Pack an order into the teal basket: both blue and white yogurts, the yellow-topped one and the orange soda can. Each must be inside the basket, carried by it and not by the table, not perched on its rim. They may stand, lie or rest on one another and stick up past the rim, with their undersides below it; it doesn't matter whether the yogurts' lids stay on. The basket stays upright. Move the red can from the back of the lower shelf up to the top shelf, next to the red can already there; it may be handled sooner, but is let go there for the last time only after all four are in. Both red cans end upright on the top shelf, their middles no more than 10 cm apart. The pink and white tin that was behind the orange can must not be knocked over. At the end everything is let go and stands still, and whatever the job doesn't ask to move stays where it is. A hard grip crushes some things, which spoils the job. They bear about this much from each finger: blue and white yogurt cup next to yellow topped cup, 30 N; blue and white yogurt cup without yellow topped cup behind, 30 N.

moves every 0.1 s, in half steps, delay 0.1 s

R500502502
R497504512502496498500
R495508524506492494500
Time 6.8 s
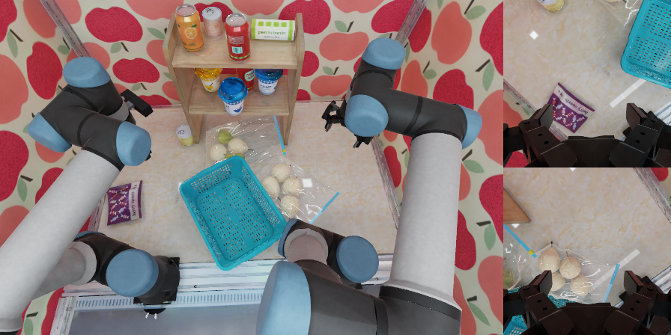C562 R566663362499600501578501438085 L414668354498600498578501438085

R489514541510486493500
R482522557515480489500
R473528572519476485500
R462534588523470483500
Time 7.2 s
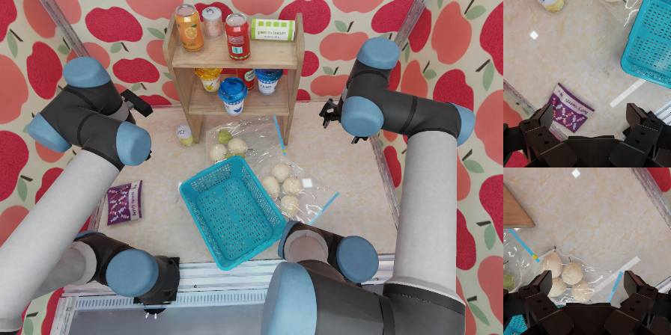C562 R565664367502600505581501441085 L414668354498600498578501438085

R448536597527466480500
R433538606531462480500
R415538609535460478500
R397538608539458480500
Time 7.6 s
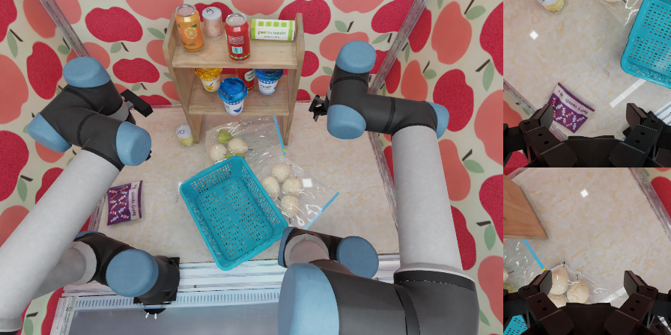C562 R559668378508598517588501453085 L414668354498600498578501438085

R379536603543456481500
R364534594545454481500
R349530581547454483500
R338526566549454485500
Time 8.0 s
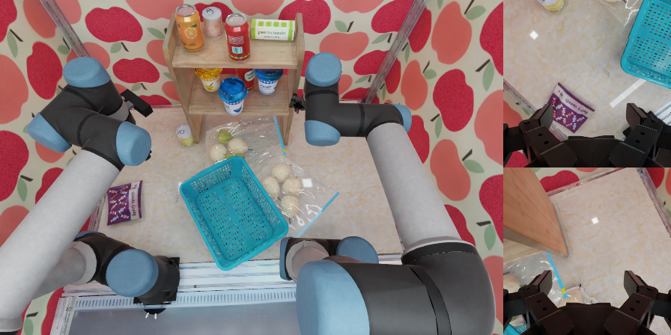C562 R546671392512592536595500470085 L414668354498600498578501438085

R329522547549456489500
R326518529551456491500
R325516511549458493500
R328512493548460497500
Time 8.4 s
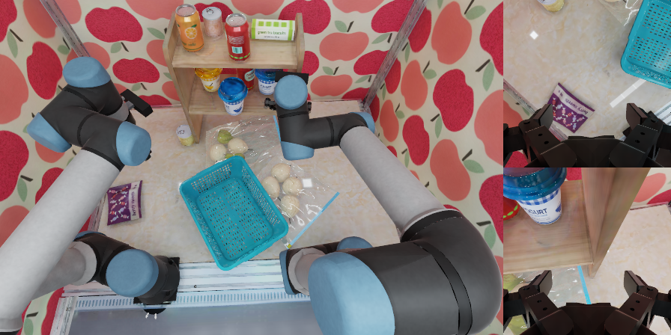C562 R526673399508582557599499488085 L414668354498600498578501438085

R335508478544464499500
R344506464542466501500
R359504455538470502500
R375502448534472504500
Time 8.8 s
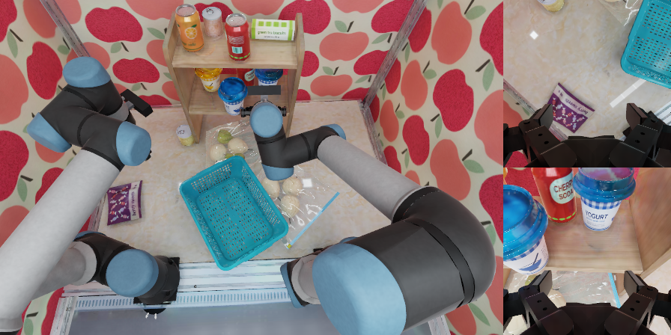C562 R506674398498569572600499504085 L414668354498600498578501438085

R393502447530476504500
R411502448526480504500
R431504456520484503500
R450504465514488503500
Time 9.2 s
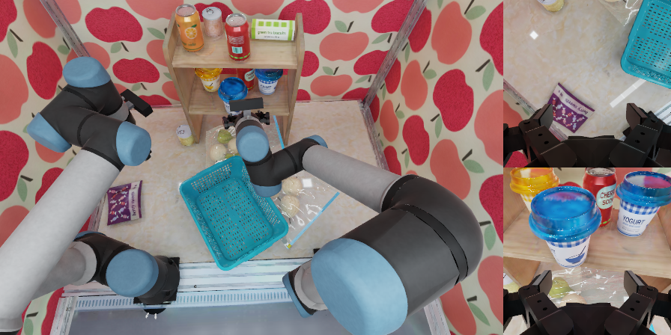C562 R492673392489558580599500514085 L414668354498600498578501438085

R469506476508492502500
R483506485504496500500
R493508490
R498508494
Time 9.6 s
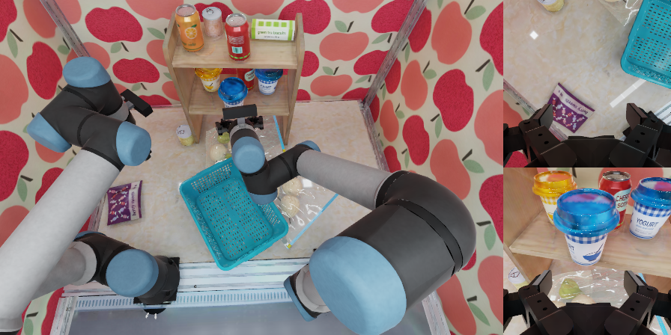C562 R487673389485554583598501518085 L414668354498600498578501438085

R500508496
R500508496
R500506496
R500506498
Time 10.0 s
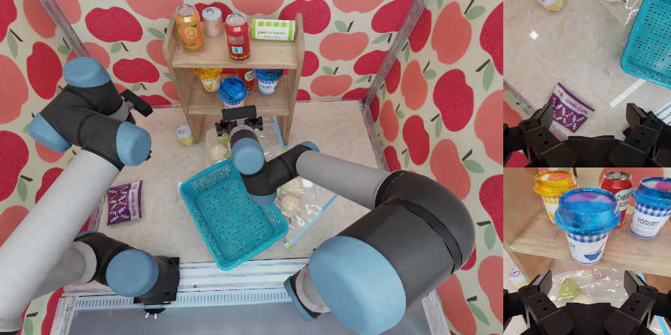C562 R487673389485554583598500518085 L414668354498600498578501438085

hold
hold
hold
hold
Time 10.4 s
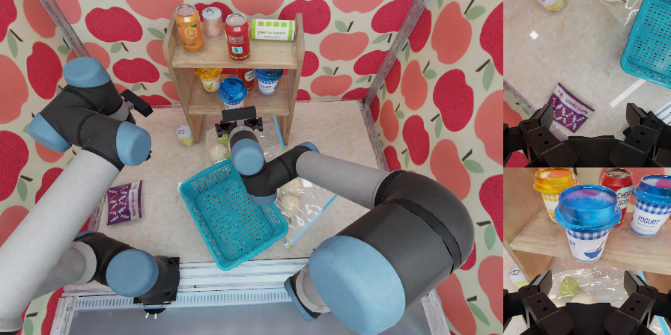C562 R487674389485555582598500518085 L414668354498600498578501438085

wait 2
R497500512
R496504524
R494506534
R491506542
R491508546
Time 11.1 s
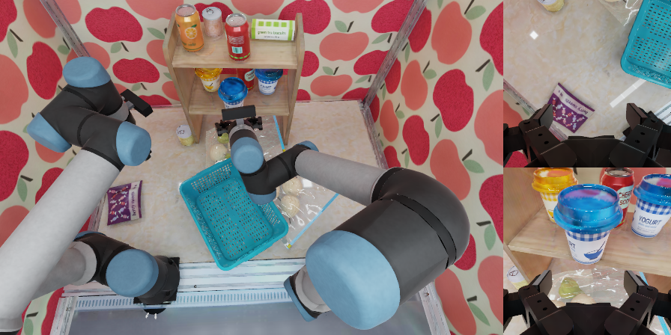C562 R487675390485555582598500518085 L414668354498600498578501438085

R491508548
R491508550
R491508550
R491508550
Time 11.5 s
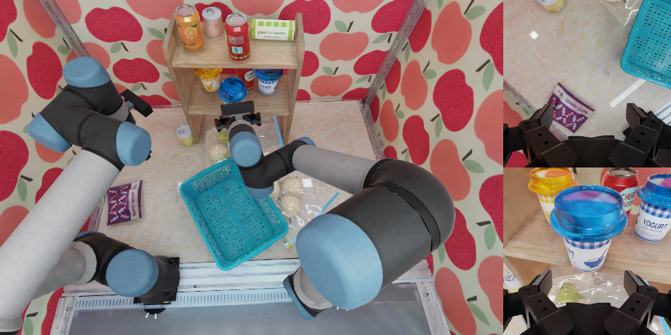C562 R486676396485555582598500518085 L414668354498600498578501438085

R491508550
R491508550502502500500
R491508550
R491508550
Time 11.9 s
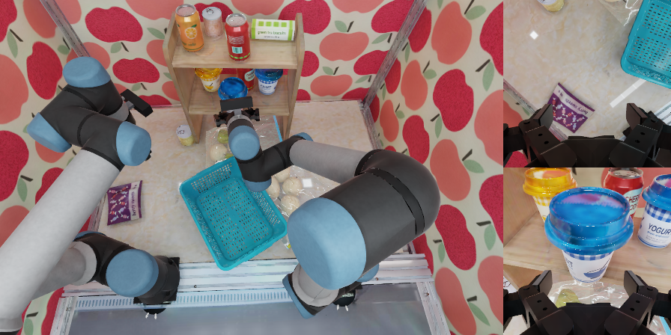C562 R485678402485555582598500518085 L414668354498600498578501438085

R491508550
R493506546
R493504540
R494504534
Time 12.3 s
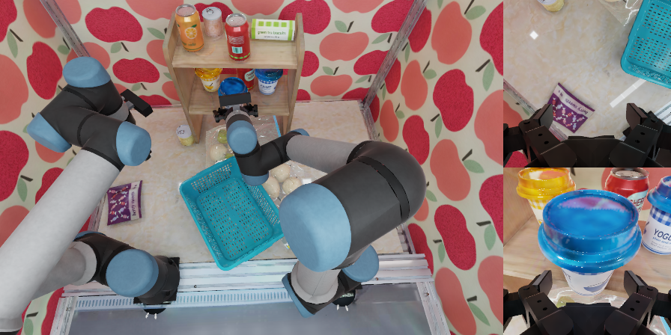C562 R484679407486554583599499517085 L414668354498600498578501438085

R494502528
R497500520500502502482
R497498516500502502482
R499498510500502502482
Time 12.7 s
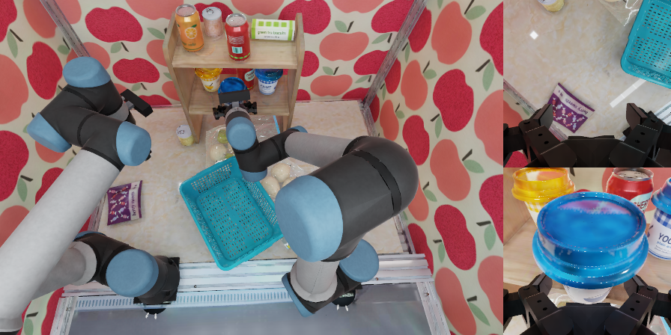C562 R483680410486554583599500517084 L414668354498600498578501438085

R499498508500500500483
R500496506
R500496504
R500488502
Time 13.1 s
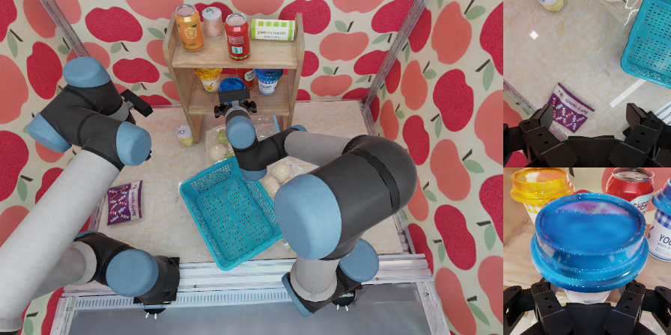C562 R483679411486554583599500517067 L414668354498600498578501438085

R500480498
R503476486500510500500
R505472476500520502500
R506474474502522502500
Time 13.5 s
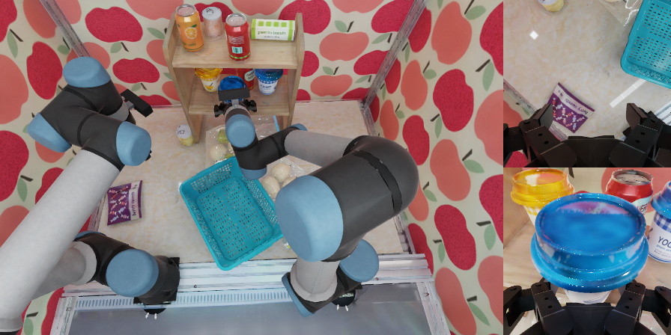C562 R483678410487555583599500516067 L414668354498600498578501438085

R506474468502528502500
R506474462502532500500
R504476466502528500500
R504474464502530500500
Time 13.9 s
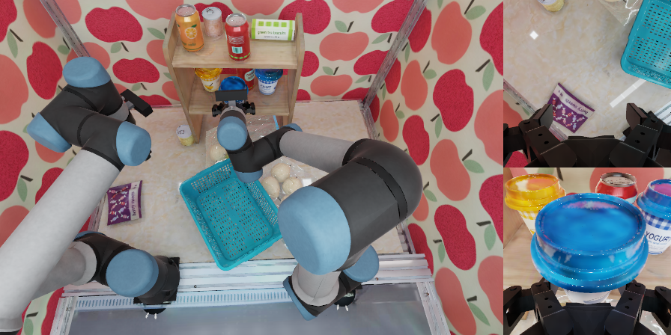C562 R484676407496555583600500505067 L414668354498600498578501438085

R502472462502530500500
R502474464502528500500
R500472462502530500500
R500474462502528500500
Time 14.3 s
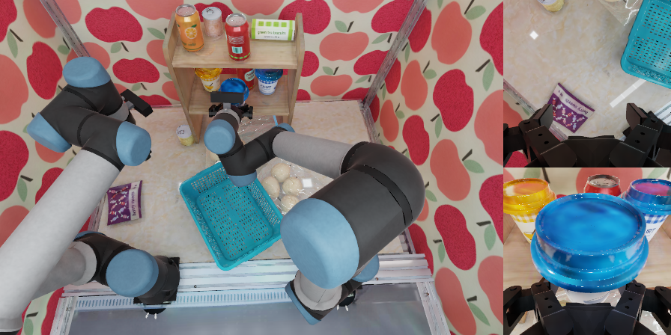C562 R484674403507555583600500492067 L414668354498600498578501438085

R500474464502528502500
R500476468502524502500
R498472464502528502500
R497466456502532500500
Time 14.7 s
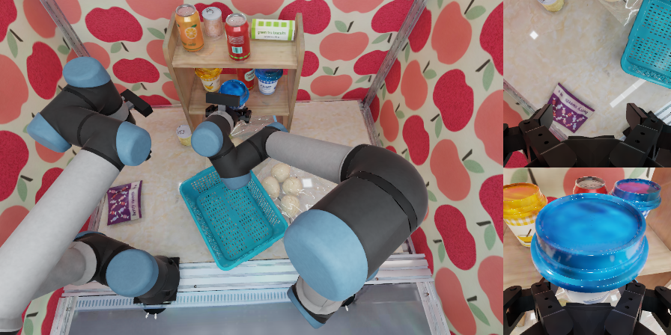C562 R485672399516555582598500481067 L414668354498600498578501438085

R495460450502538500500
R494456443502540500500
R495462454502532500500
R496470466502522500500
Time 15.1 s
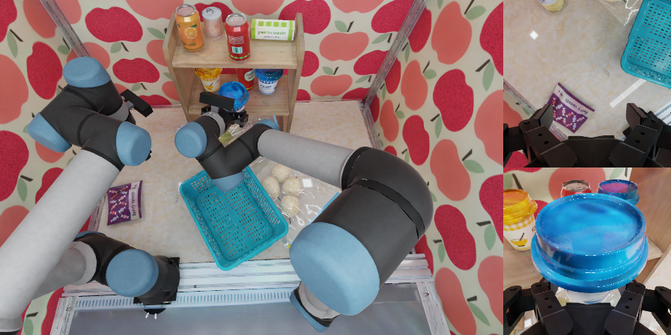C562 R484669394528555579594500466067 L414668354498600498578501438085

R497480480502512500500
R499486488502506500500
R498490494
R500492496
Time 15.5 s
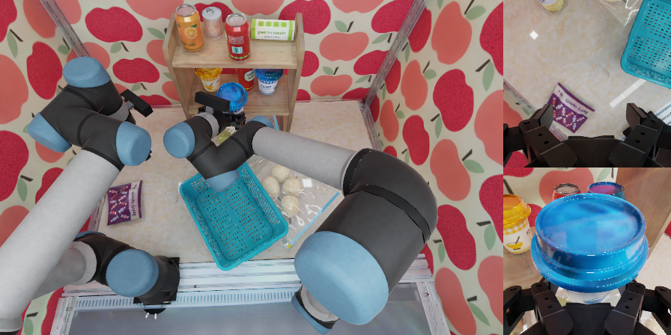C562 R484666391534555576592499460067 L414668354498600498578501438085

R500494496
R500496498
hold
hold
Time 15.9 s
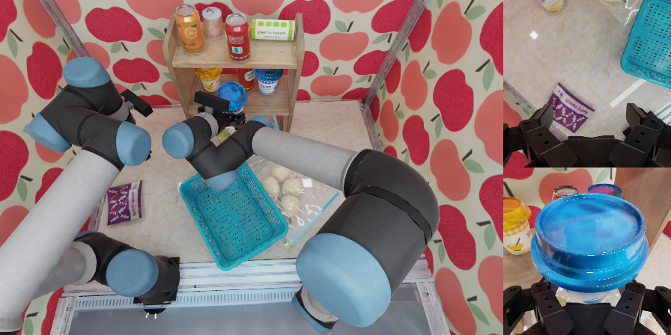C562 R484665390534554577591500459067 L414668354498600498578501438085

hold
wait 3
R495520490
R478562461498500502500
R459622415496498502500
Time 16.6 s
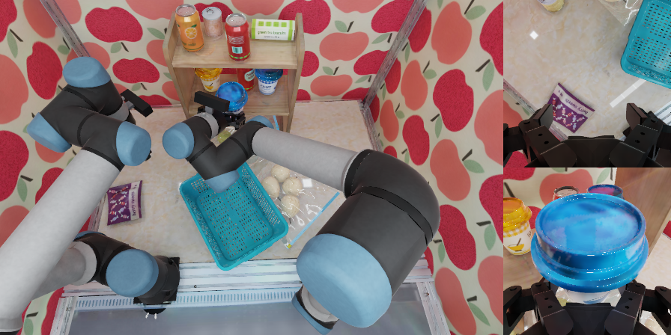C562 R484666390534554577591500460067 L414668354498600498578501438085

R447684362494498504500
R454662377
R462690343496496502500
R477702322
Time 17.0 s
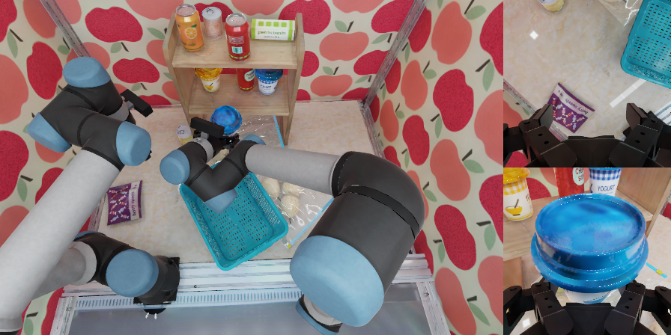C562 R478682378532556576592501460067 L414668354498600498578501438085

R487662355
R502666342500496498500
R513648353
R518622375
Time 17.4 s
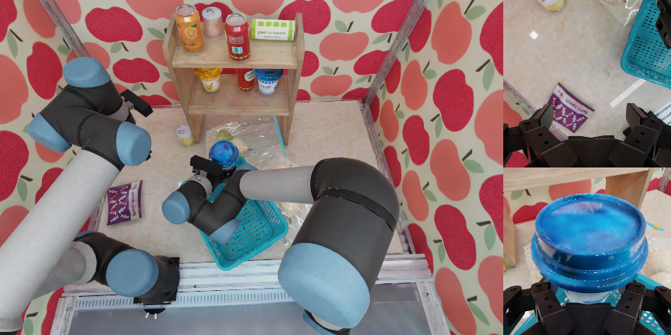C562 R476703359531557576592501462067 L414668354498600498578501438085

R516588411
R512554445
R508530470
R505516486
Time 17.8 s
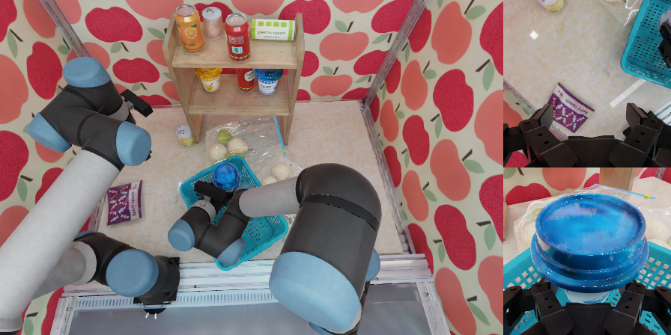C562 R477715347531557576593500462067 L414668354498600498578501438085

R502508492
R502506496
hold
hold
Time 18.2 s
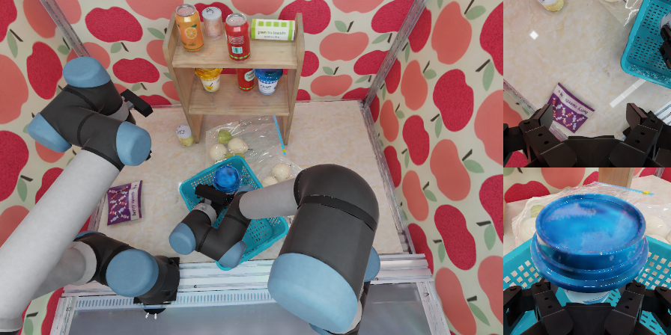C562 R478716346531557577593500462067 L414668354498600498578501438085

hold
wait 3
R502508506
R503520510
R507530514
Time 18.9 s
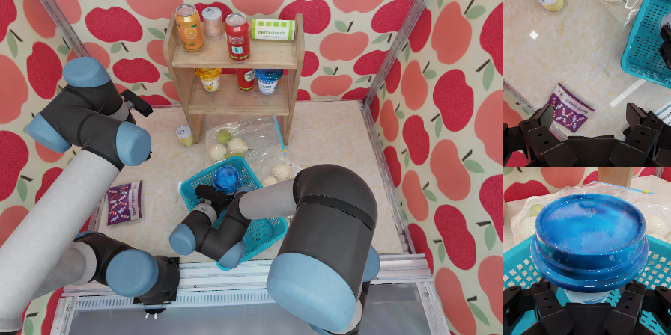C562 R478717346531556577593500462067 L414668354498600498578501438085

R509538519
R509536519
R509538519
R509540519
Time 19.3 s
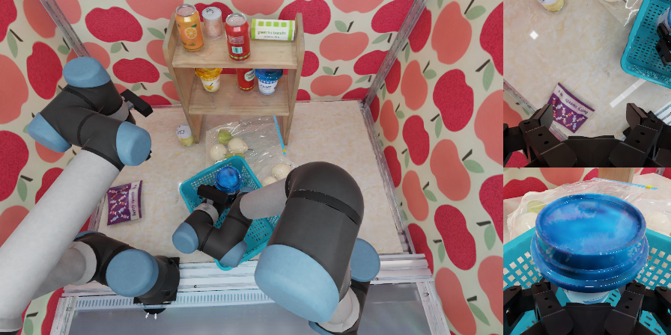C562 R479721347531556577593500463067 L414668354498600498578501438085

R511542521
R511544521
R509540519
R509536517
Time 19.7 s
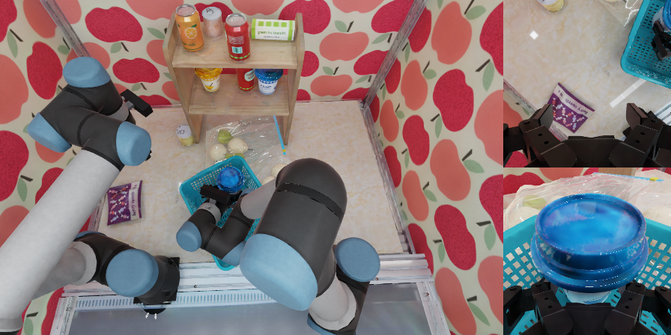C562 R480726350531556577593500463067 L414668354498600498578501438085

R507532514
R507526512
R505522510
R503516508502498500518
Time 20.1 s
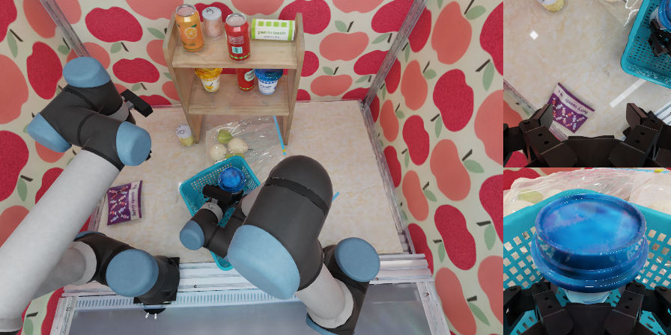C562 R481730351531556577593500463067 L414668354498600498578501438085

R504512506502498500518
R502508504500498500518
R502504504500500500517
hold
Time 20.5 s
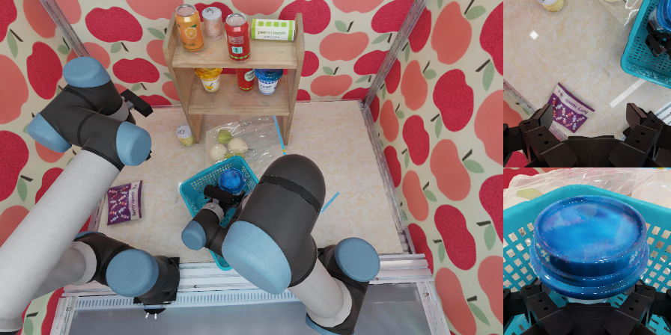C562 R481731352531556577593500463083 L414668354498600498578501438085

R500500502
R497498490498500502500
R491496479494500504500
R490494475494500504500
R486490469494500504500
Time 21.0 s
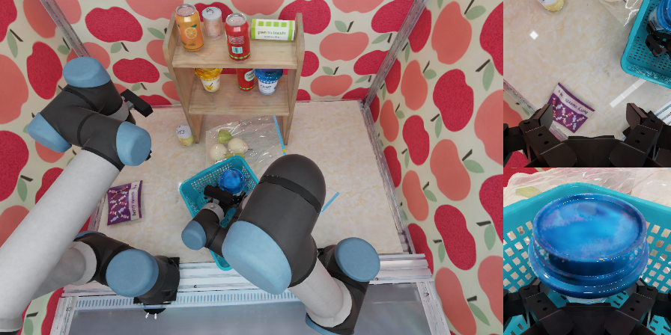C562 R481732351531557576593500463085 L414668354498600498578501438085

R484488463492500503500
R484488467494500504500
R479470457492500503500
R473450446492500505500
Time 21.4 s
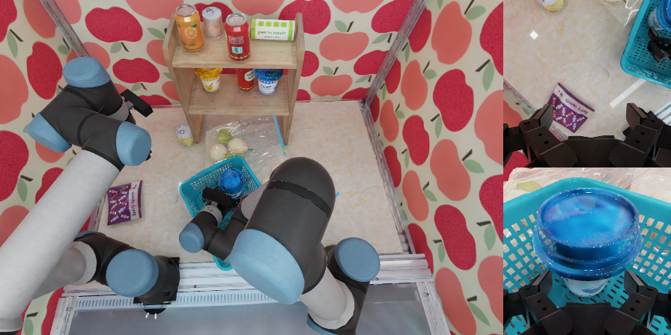C562 R480731347530559575593499463085 L414668354498600498578501438085

R473428444494500504500
R475412446
R477400450
R479394455
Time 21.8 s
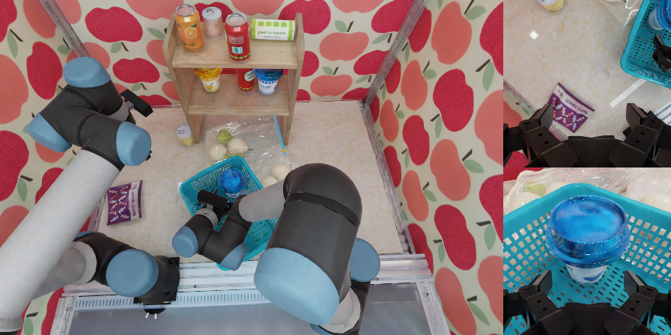C562 R477724341530562573593499463085 L414668354498600498578501438085

R484416465
R488440475
R493464486
R495478492
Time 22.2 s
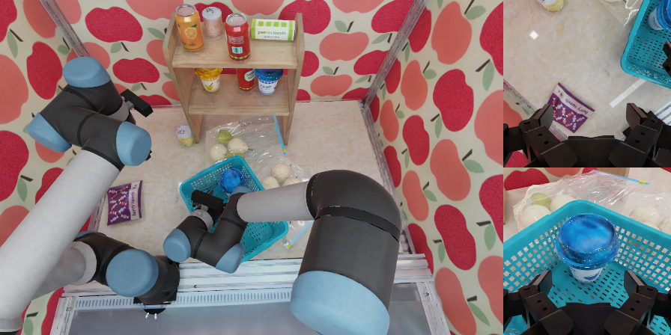C562 R476714337530562572593499463085 L414668354498600498578501438085

R496486496
R496490498
R496492498
R496496500
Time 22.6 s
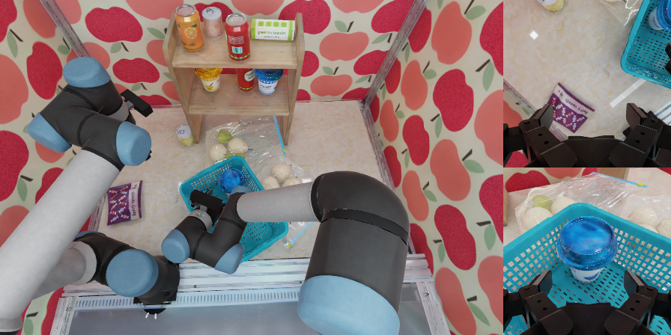C562 R475713336530562573593499463085 L414668354498600498578501438085

hold
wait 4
R501500508
R504494526498500502500
R508482557
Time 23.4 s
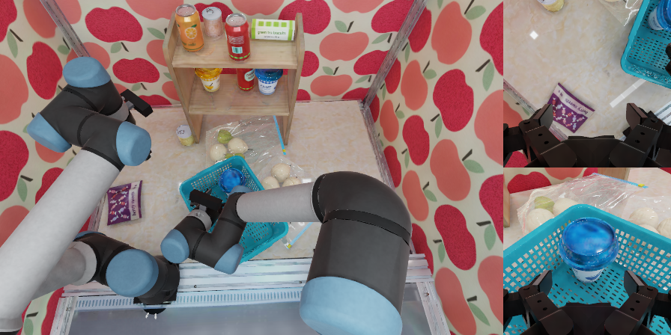C562 R475712337529562573593500463085 L414668354498600498578501438085

R516468591496500504500
R528450628
R542432661
R560416686502498502500
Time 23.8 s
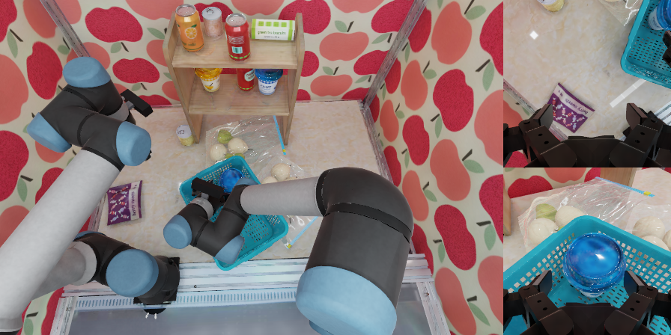C562 R476709346528564572593501463085 L414668354498600498578501438085

R579400703506498502500
R599388711510496501500
R584410662510498499500
R598404656512498497500
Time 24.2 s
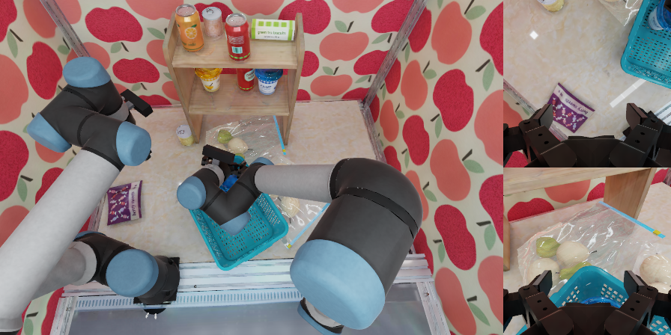C562 R484698369527563573593502464085 L414668354498600498578501438085

R609400647514498493500
R619394644517498491500
R624394632519498489500
R613406611517500489500
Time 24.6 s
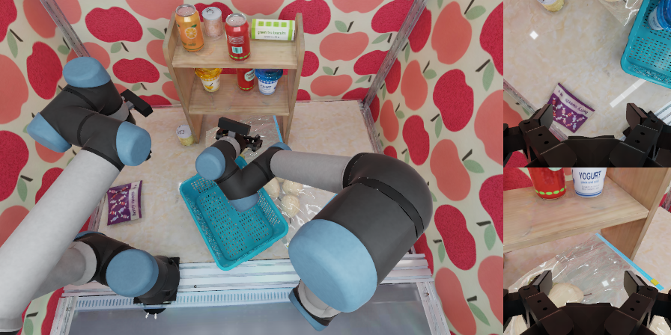C562 R498685390527558577594502465085 L414668354498600498578501438085

R591426582515500491500
R563450552508500493500
R538470530506500496500
R521484515
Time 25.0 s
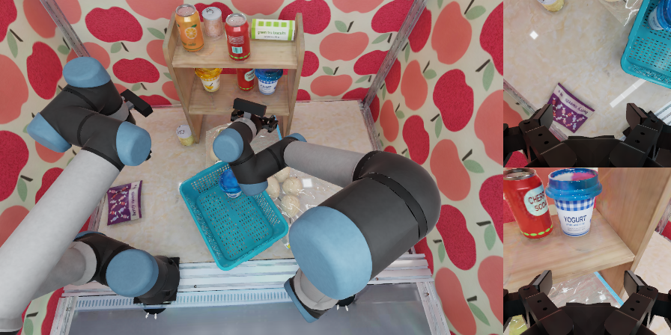C562 R507678398529553580594500465085 L414668354498600498578501438085

R510490507
R506494502
R504496500
R502498500
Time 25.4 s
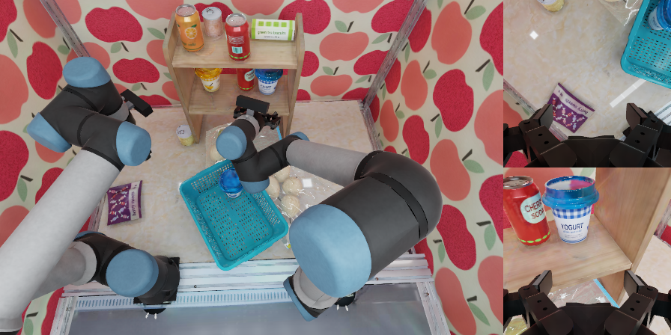C562 R509676400529552580594500466085 L414668354498600498578501438085

hold
hold
hold
R501504512498498500494
R503506522498496500494
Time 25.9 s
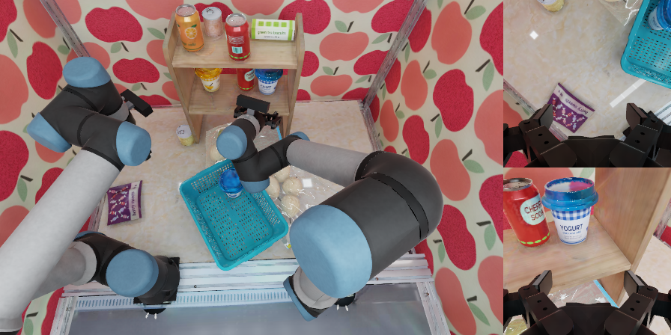C562 R509676400529551581594500465085 L414668354498600498578501438085

R502508534500494500494
R503510542500494500490
R503510548500492500500
R503510550500492500500
